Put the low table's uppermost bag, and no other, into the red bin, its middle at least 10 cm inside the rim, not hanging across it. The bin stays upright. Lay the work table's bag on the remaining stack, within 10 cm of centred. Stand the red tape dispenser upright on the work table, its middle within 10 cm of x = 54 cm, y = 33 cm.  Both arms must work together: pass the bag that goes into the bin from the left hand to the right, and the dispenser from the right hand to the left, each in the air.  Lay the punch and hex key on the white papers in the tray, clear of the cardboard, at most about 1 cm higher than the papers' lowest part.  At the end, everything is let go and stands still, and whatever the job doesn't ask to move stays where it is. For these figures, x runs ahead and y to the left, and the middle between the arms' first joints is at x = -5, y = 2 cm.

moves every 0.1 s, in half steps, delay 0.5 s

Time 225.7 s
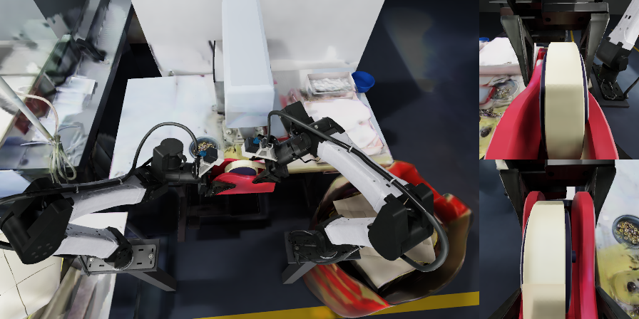C559 R509673343428568492491503600065 L496676342596525509509499400068

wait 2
R500502500500500500528
R500502500500500500528
R503506499501502498523
R517540494493506484500 L500472496507504492490
R520550498492506482500 L505448491511508486490
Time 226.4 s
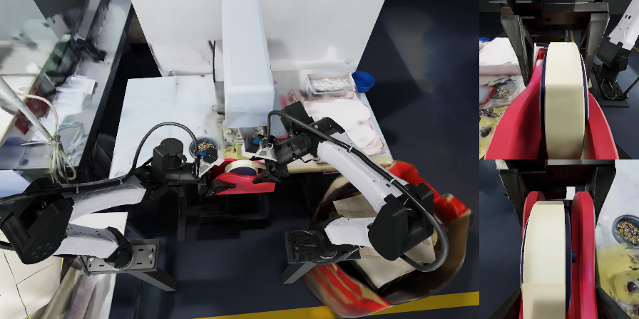C559 R509673343428568492491503600065 L496676342596525509509499400068

R519550500492506482500 L504450489511508486490
R516542500496506484500 L503454490510508487490
R512530503498504487500 L502464492508506491490
R529500506498502492500 L503480495503504495490
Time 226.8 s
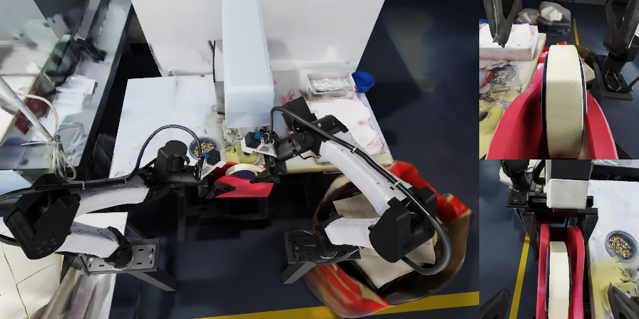C559 R506667344422562493489498599091 L495682343594533510513494401068

R547472507 L502492501
R573438522505512499500 L501496505
R586410535516522500500 L501496505
R584430538515544495490 L474498513501490498490
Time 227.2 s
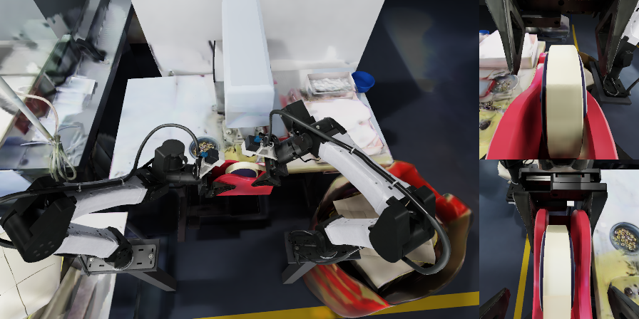C559 R508671343425566492491501600091 L496678342596528509511497401068

R576452540514560488490 L444502520501480498490
R576474536505574480487 L397510529502466497490
R583486537495586476492 L361528539498454499490
R586496546490592473488 L346540548494444499490
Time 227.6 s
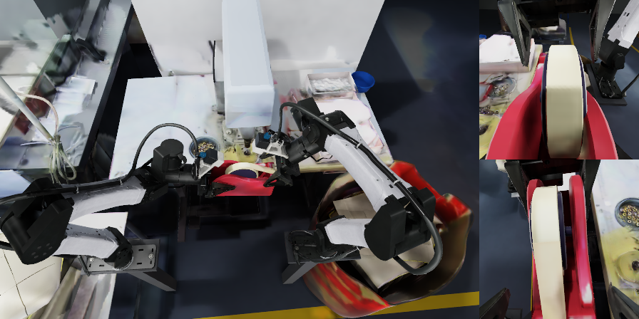C559 R519670343430571492500512599091 L496677341596526508509497400068

R591502554487594471491 L346544555491440499490
R592520580481590465483 L351540563488434500490
R591530605478584462487 L353538568488432500490
R578548627472566460483 L358540579489430498490
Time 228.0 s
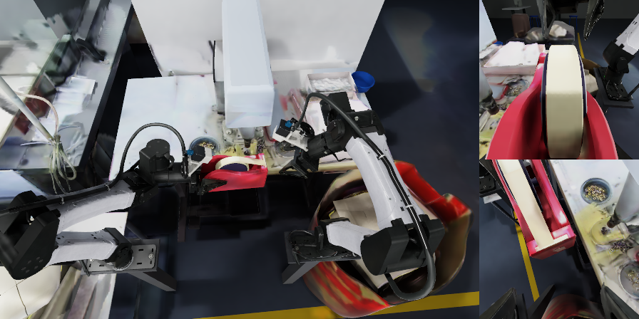C559 R532664348437576515531507595076 L486673344596521519519501402068

R567562637469550463489 L358542590488426497490
R554566644469534466485 L363550605488426497490
R546560646473522468489 L368560617486426496490
R541560643472516469485 L373570629482428494490
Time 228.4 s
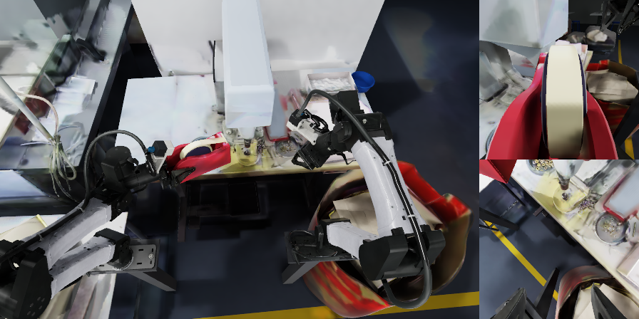C559 R544667356461587529569507572056 L461672355584517551551503414068

R539564639472512469490 L375570637483430493490
R534570627477508472490 L377554646490430494490
R531576613479504476495 L377530653499430497490
R526578590482500480500 L384522650504434498490
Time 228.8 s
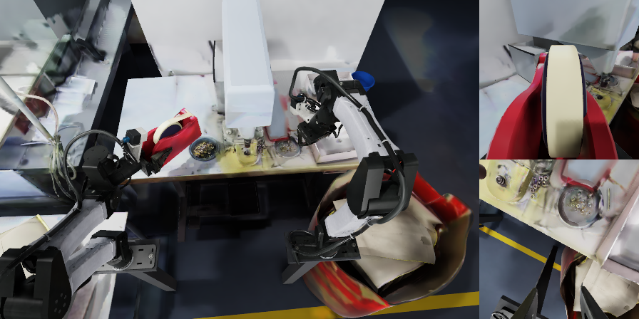C559 R553681377485598512585506553035 L441671370563511577577504436068

R522578576487498483500 L389528644504438498490
R519564555492498486500 L402542630499446497490
R516548544495496488500 L414554619498454499490
R512520530500498493500 L427554608498460499490
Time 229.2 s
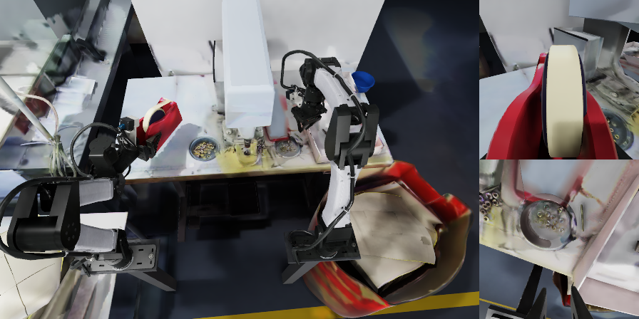C559 R556695398499600491588505547019 L426682390539515591592499461068

R507506523505498496500 L435550601500466500490
R505496515506498497500 L444536583502470501490
R504496514505498499500 L451526564503474499490
R504496514 L459514538503478499490
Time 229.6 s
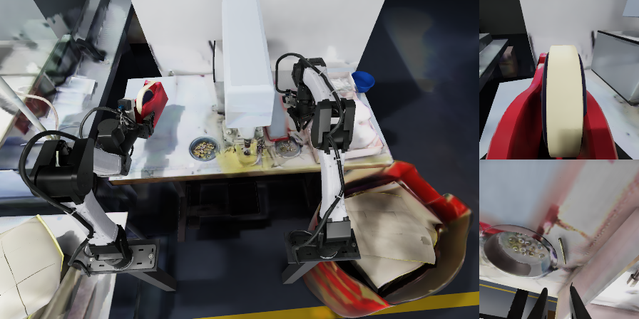C559 R559709408507598479588504548018 L415686413518513597598499482068

R504496514505498499500 L464506521502480501490
R503498511 L466502510502482501490
R503500506 L469502509502482501490
R502502504 L469502509502484501490
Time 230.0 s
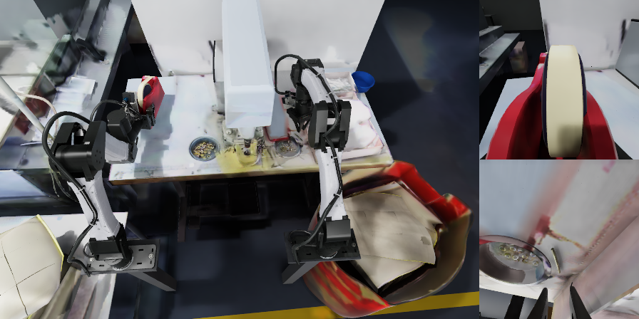C559 R559711409509597478588503548018 L411695428509515598600499491068

R501504503 L469502509502484501490
L471502506502484501490
L476504502500488500490
L483502501500492500490
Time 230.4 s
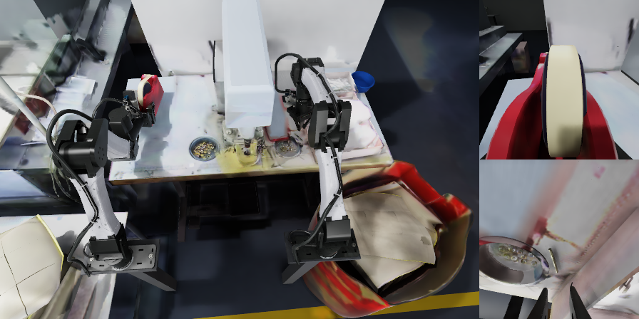C559 R559710411510597480588501548018 L410696431508514599600499492068

L490500501
hold
hold
L504500500
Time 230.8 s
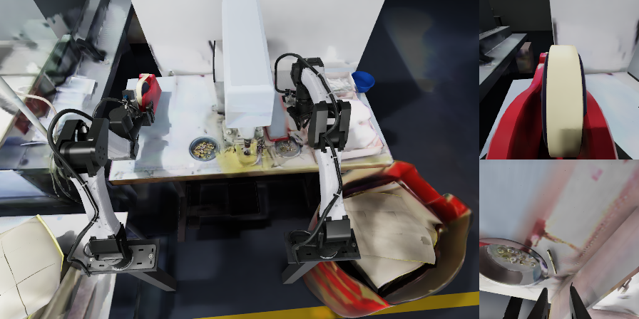C559 R560711411510597480588501548018 L408696432504514599600500496068

L504498500
L504500500
hold
R493514496500492500500 L503520499502500501490
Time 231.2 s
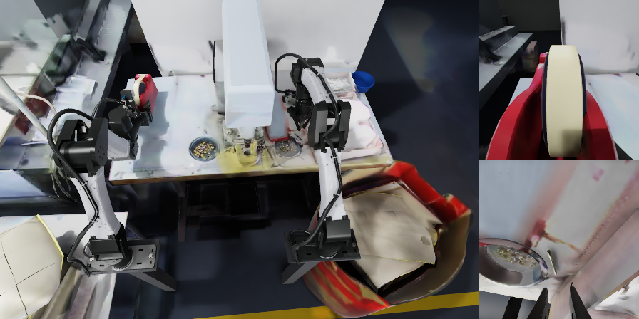C559 R560711411510597480587501549018 L405696432500514599600500500068

R488526493500484500500 L503536499
R487526483496482500500 L503546499
R491514481497486498500 L502550497496500500490
R491506488503488499500 L502542497
R493502489503490499500 L504530498
R495490488503492499500 L504522498
R495492488 L504520498
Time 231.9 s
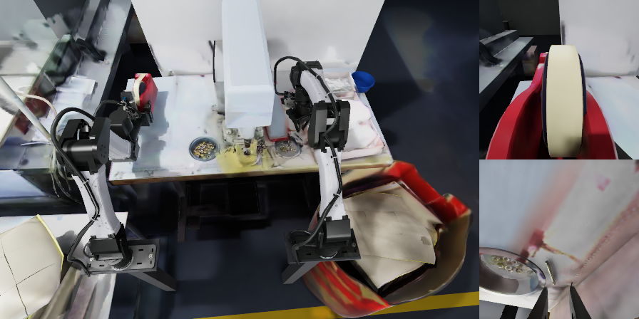C559 R559715411510597480586502551018 L405698432500511599600500500068

R495498488 L504520498
R496502486 L504522498
R498508485 L504522498
R498508485 L504518498
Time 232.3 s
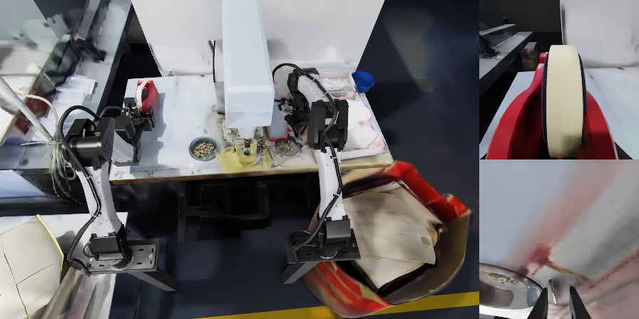C559 R559720410511597479583502555018 L405704432500512599600500500068

R498508485 L505514496
R498508485 L503514495
R498508485 L503514495
R496508486 L503514495
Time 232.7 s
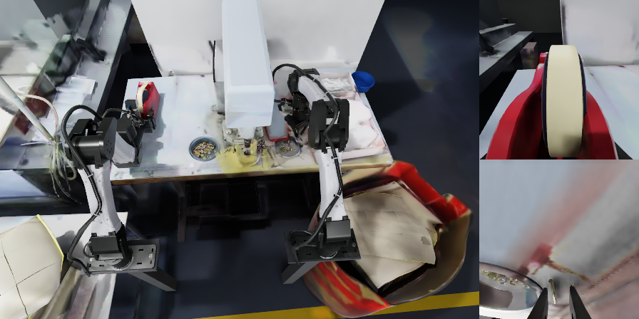C559 R559720410511598481583501556018 L405707432500511599600500500068

R496508486 L503514495
R497508489 L503514495
R496508491 L503512495
R498508492 L503512495
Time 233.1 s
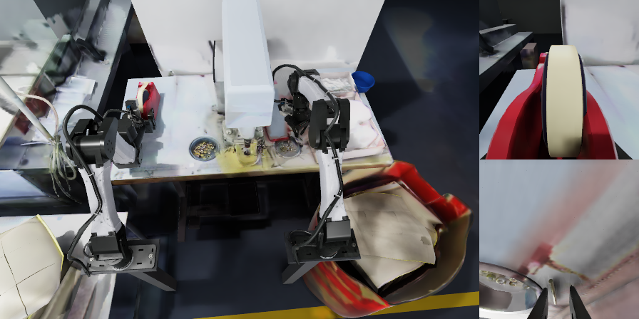C559 R559720410511598483582501557018 L405707433500511599600500500068

R495508492 L503512495
R495508492 L501512494
R495508492 L500512496
R497508494 L500512496
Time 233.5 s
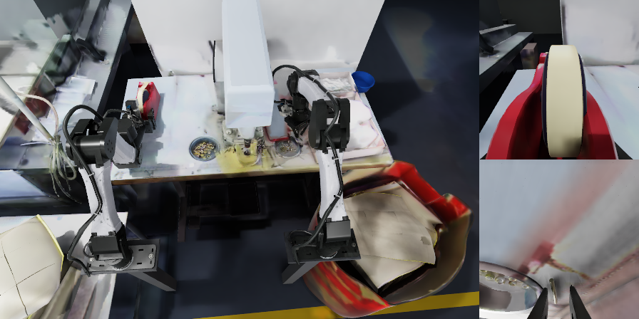C559 R559720409513598483582500557018 L405707433500511599600500500068

R497508494 L500510496
R497508494 L500510496
R499508495 L500510496
R499508495 L500510496
R499508495 L499510495
R499508495 L500510496
R499508495 L500510496
R499508495 L500510496
R500508496497500501495 L499510495498500499525
R503508499497500501495 L499510495498500499525
R504508500496502502494 L500512496496500500521
R507508504 L501530494488500500500
R504508505 L501528494488500500500
R500506504 L500520496493500500500
R500506504 L500516496
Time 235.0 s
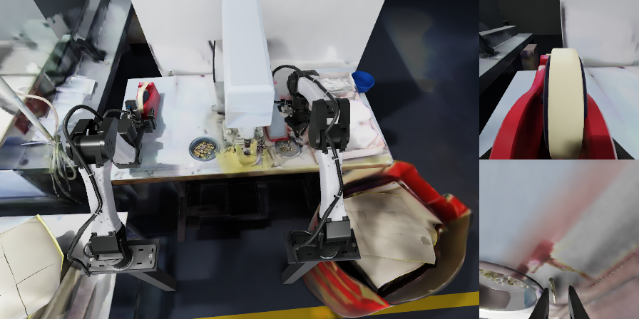C559 R559720409513598483582499558015 L405705433500508600600500500081

R500508504 L500512496
R501508505 L500512496
R501508505 L500510496
R500506504500502504490 L499508497
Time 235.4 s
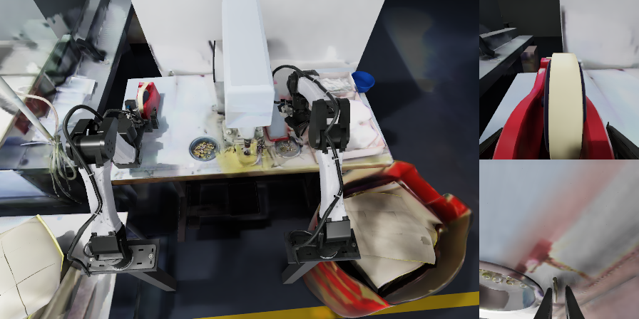C559 R560720409514597483581499558010 L405706433500509600600500500091

R500506504501500503490 L499506497
R496506502 L501506498
R497506501 L500504500
R497506501
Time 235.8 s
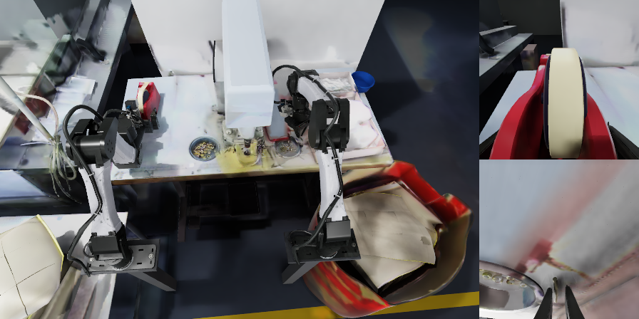C559 R560720409514597482582499558010 L405707432500510600600500500091

R497506501
R498506499
R496506500
R497506498
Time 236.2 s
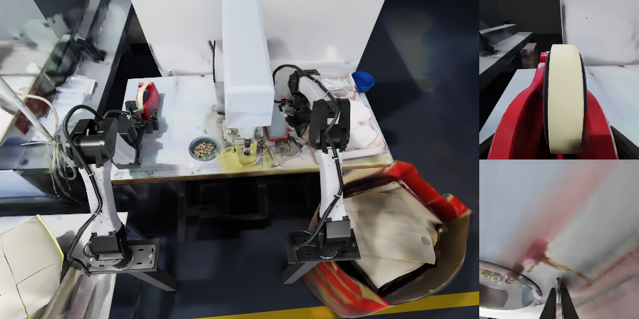C559 R560720410513597482582500558004 L405707432500511599600500500091

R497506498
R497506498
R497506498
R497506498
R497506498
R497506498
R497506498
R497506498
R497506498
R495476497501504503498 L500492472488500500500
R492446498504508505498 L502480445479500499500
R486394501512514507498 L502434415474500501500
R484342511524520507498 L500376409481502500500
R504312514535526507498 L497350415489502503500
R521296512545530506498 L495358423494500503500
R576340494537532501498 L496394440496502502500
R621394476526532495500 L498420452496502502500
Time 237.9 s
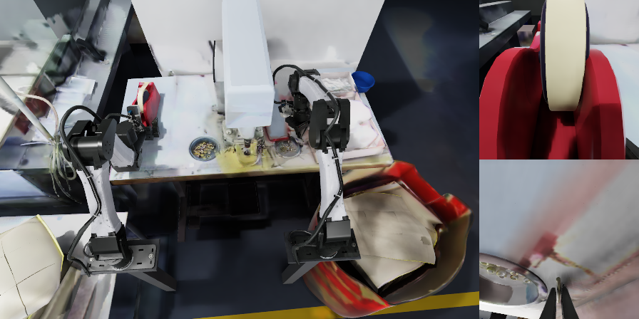C559 R559719407511597478582504557004 L406714425500528596600499500091

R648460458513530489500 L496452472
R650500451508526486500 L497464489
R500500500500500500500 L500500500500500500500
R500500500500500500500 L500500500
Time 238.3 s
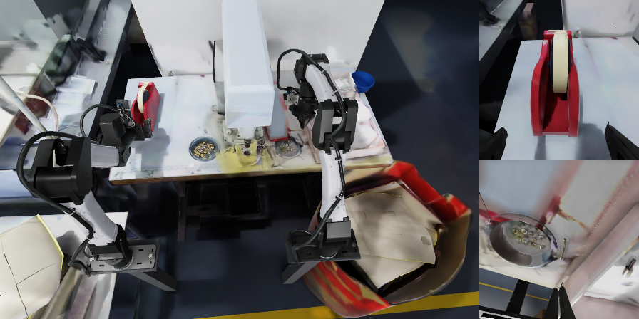C559 R560701407505598483588504548000 L406696410500542591600499500091

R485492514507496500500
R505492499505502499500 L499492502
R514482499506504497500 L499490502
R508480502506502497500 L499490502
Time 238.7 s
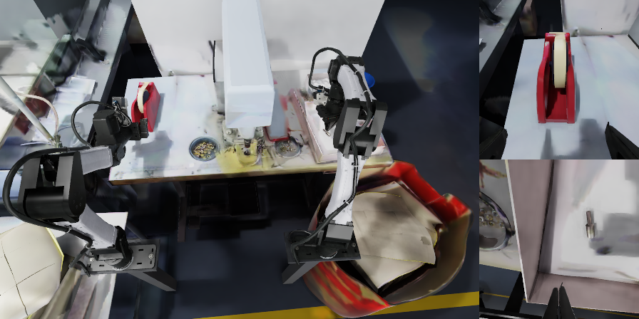C559 R582700401502599483595503531000 L406691406500545589600500500091

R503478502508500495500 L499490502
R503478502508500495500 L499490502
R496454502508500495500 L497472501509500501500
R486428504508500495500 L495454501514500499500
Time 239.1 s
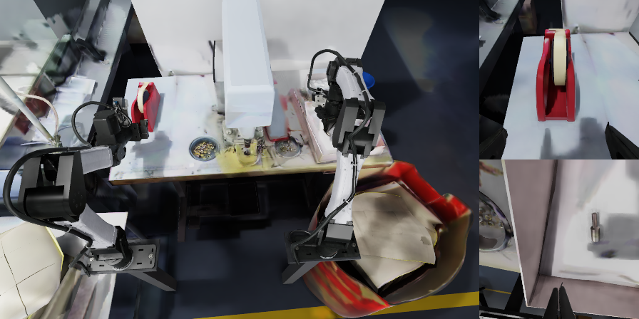C559 R580702401501598481595505532000 L406693406500547588600500500091

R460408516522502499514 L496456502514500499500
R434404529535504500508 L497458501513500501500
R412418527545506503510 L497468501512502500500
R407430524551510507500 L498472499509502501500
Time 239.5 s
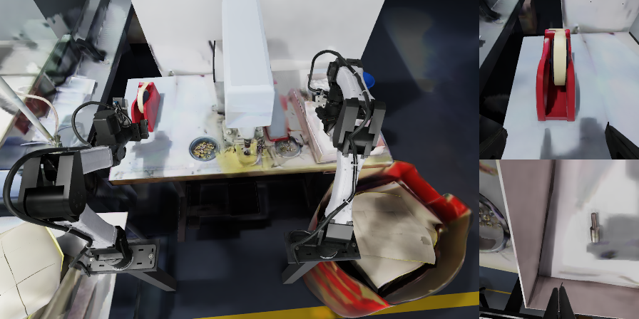C559 R580703401501598481595505532000 L406693406500547588600500500091

R423448508540512507507 L498474499509502501500
R440462499528512507500 L498474499507500500500
R464474497516510505500 L498480499507500500500
R480476495510506503500 L498490499
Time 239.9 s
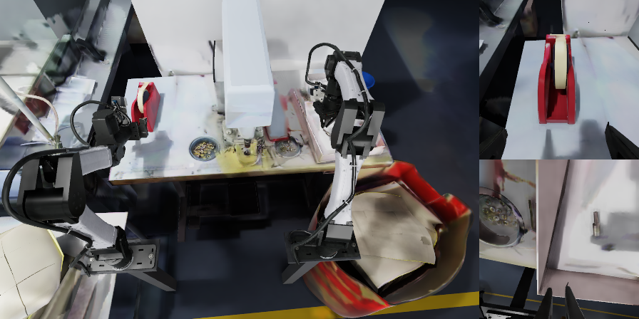C559 R574694403502599489595502533010 L406690406500545589600500500091

R489474496508504502500
R489472498508502502500 L500506496
R491470499509502501500 L502506497
R491470499509502501500 L501504498
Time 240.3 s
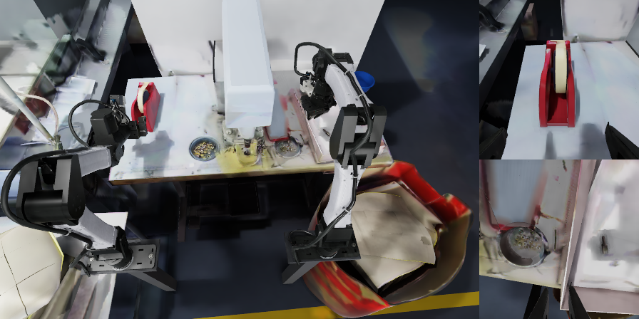C559 R563689406499600510595498530017 L406688406500542591600500500091

R493474500508502502500
R496486500
hold
R498504499
